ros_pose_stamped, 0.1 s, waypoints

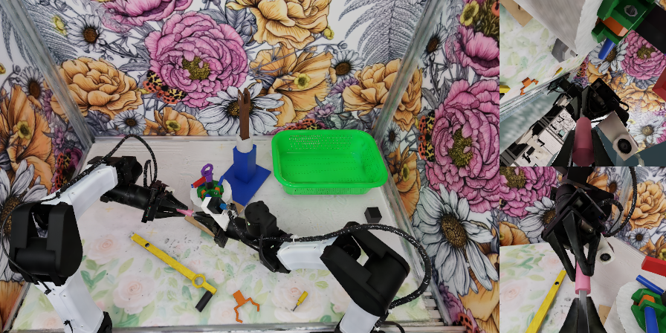R 277 73 179, 39 92 -10, 92 -38 9, 7. L 292 120 187, -15 -93 -33, 55 -36 75, 15. Camera -145 -50 876, 65 -1 -76, -2 -100 0
right_pose: {position: {x: 0.2766, y: 0.0731, z: 0.1792}, orientation: {x: -0.597, y: -0.439, z: -0.576, w: 0.345}}
right_gripper: {position: 0.0074}
left_pose: {position: {x: 0.2920, y: 0.1195, z: 0.1867}, orientation: {x: 0.793, y: 0.193, z: -0.227, w: 0.531}}
left_gripper: {position: 0.0151}

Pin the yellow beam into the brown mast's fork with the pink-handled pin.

right_pose: {position: {x: 0.2766, y: 0.0731, z: 0.1812}, orientation: {x: -0.598, y: -0.438, z: -0.577, w: 0.342}}
right_gripper: {position: 0.0000}
left_pose: {position: {x: 0.2920, y: 0.1195, z: 0.1867}, orientation: {x: 0.794, y: 0.192, z: -0.225, w: 0.531}}
left_gripper: {position: 0.0000}
